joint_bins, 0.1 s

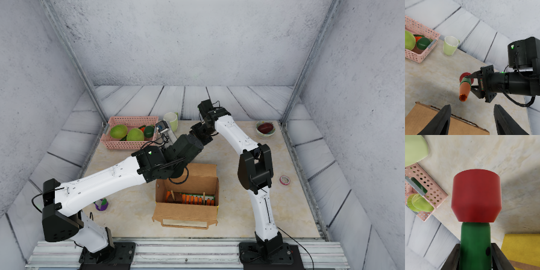R joints 26 126 121 -61 -24 75, 435 -13 173, 15 53 -84, -66 -58 -48, 35. L joints -62 91 92 -47 -52 -69, 301 22 335, 90 0 -44, 22 -87 45, 53. Camera -145 -56 875, 66 0 -75, 0 -100 1

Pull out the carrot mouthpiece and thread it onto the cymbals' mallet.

128 128 128 126 128 132 81 130 130 126 133 129 130 148
